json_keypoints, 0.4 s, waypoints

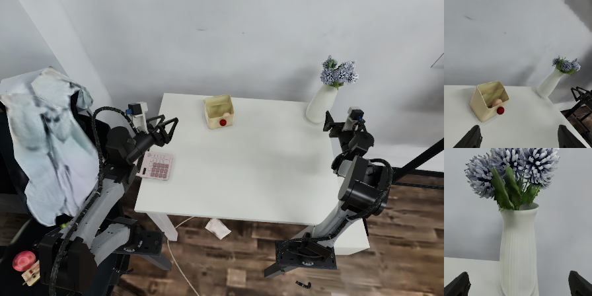R 486 -430 205, 99 9 5, 9 -100 2, 93. L 332 193 301, 84 -55 -3, -47 -75 47, 71. Camera -161 -5 965, 52 2 -86, 7 -100 2
{"right": {"points": [366.7, -441.4, 199.2, 480.9, -374.3, 204.2, 491.1, -486.4, 206.4]}, "left": {"points": [232.2, 259.2, 305.3, 310.9, 159.3, 322.7, 354.0, 227.3, 280.2]}}

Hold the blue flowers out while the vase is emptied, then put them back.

{"right": {"points": [361.4, -442.2, 188.4, 475.6, -374.9, 187.4, 486.1, -487.1, 186.5]}, "left": {"points": [232.2, 259.2, 305.4, 310.6, 159.0, 323.0, 354.2, 227.5, 280.4]}}
